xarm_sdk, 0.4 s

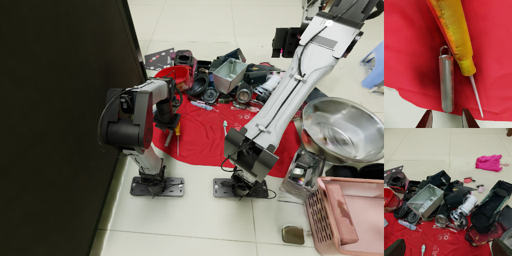R 262 -253 434, 88 0 -48, 0 -100 -1, 92. L 226 130 60, 0 1 -100, -25 -97 -1, 33. Camera -251 0 730, 59 4 -81, 3 -100 -2
right.set_servo_cartesian([261.9, -252.8, 434.0, -179.1, -61.3, -0.9])
right.set_gripper_position(850)
left.set_servo_cartesian([225.6, 129.8, 60.2, -179.7, 0.4, -14.5])
left.set_gripper_position(305)

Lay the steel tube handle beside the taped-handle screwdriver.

right.set_servo_cartesian([261.8, -252.6, 434.0, -179.1, -61.3, -0.9])
left.set_servo_cartesian([228.8, 129.7, 43.4, -179.5, -0.4, -13.8])
left.set_gripper_position(303)
